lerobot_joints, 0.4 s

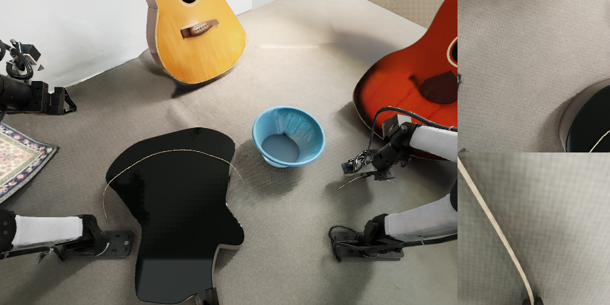R joints -15 89 45 -46 1 -111, 225 -464 13, 1 -1 -100, 99 11 1, 2. L joints 12 77 98 -85 5 11, 272 444 300, 45 0 -90, 0 -100 0, 92. Camera -88 11 708, 50 0 -87, 0 -100 0
{"right_j1.pos": -15.2, "right_j2.pos": 88.9, "right_j3.pos": 45.0, "right_j4.pos": -45.9, "right_j5.pos": 0.7, "right_j6.pos": -111.4, "right_grip.pos": 2, "left_j1.pos": 11.6, "left_j2.pos": 77.4, "left_j3.pos": 98.2, "left_j4.pos": -85.2, "left_j5.pos": 5.4, "left_j6.pos": 11.1, "left_grip.pos": 100}

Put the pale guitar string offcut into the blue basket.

{"right_j1.pos": -15.0, "right_j2.pos": 84.9, "right_j3.pos": 46.8, "right_j4.pos": -51.5, "right_j5.pos": 0.0, "right_j6.pos": -108.6, "right_grip.pos": 0, "left_j1.pos": 11.6, "left_j2.pos": 77.4, "left_j3.pos": 98.1, "left_j4.pos": -85.2, "left_j5.pos": 5.4, "left_j6.pos": 11.1, "left_grip.pos": 100}
